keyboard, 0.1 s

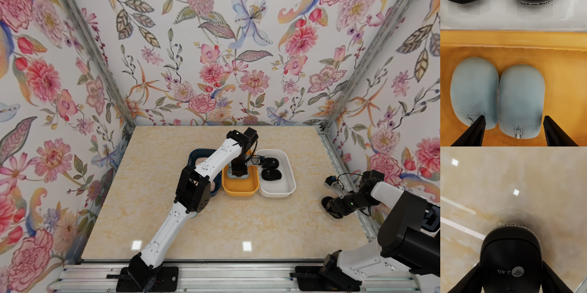R 486 764 302, -12 97 21, 91 2 42, 59. L 91 743 478, 8 99 13, 2 13 -99, 64. Camera 793, 0 77 64, 100 0 0

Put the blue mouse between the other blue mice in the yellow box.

R> a7 r18 w3 q2 x41 L> a12 r19 s6 q6 l1 x1
